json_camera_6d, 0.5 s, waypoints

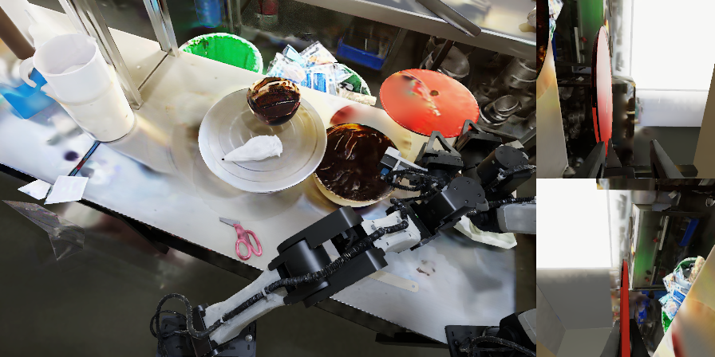R 484 -129 732, 20 -84 51, 0 52 85, 7. L 359 -81 665, 17 -88 45, -2 -46 -89, 39. Camera 745, 1 -46 -89
{"right": {"position": [0.484, -0.129, 0.732], "rotation": [0.981, 0.166, -0.103, 0.001, 0.521, 0.853], "gripper": 0.007}, "left": {"position": [0.359, -0.081, 0.665], "rotation": [-0.986, -0.141, 0.092, -0.017, -0.460, -0.888], "gripper": 0.039}}

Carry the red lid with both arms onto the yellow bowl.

{"right": {"position": [0.481, -0.138, 0.708], "rotation": [0.981, 0.178, -0.081, -0.011, 0.463, 0.886], "gripper": 0.002}, "left": {"position": [0.359, -0.077, 0.675], "rotation": [-0.988, -0.138, 0.062, 0.010, -0.469, -0.883], "gripper": 0.038}}
